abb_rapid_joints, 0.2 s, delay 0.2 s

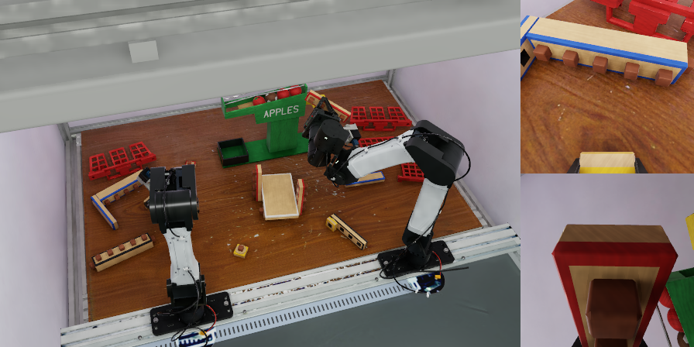R joints 48 91 46 60 67 97, 368 -141 285, 93 -36 10, 22 29 -93, 31. L joints -8 95 29 22 -37 -32, 360 358 37, 66 51 -55, 63 -78 3, 30. Camera -598 311 1164, 65 -19 -74, -27 -96 1
T_ROB_R: MoveAbsJ [48.4,90.7,45.5,59.7,67.5,97.3], vmax, fine, tool0;
T_ROB_R: g_MoveTo 31.1;
T_ROB_L: MoveAbsJ [-7.9,95.1,29.1,22.4,-37.0,-31.9], vmax, fine, tool0;
T_ROB_L: g_MoveTo 30.2;

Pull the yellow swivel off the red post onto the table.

T_ROB_R: g_MoveTo 0.0;
T_ROB_L: MoveAbsJ [-7.3,99.0,27.9,27.8,-42.0,-31.5], vmax, fine, tool0;
T_ROB_L: g_MoveTo 0.0;
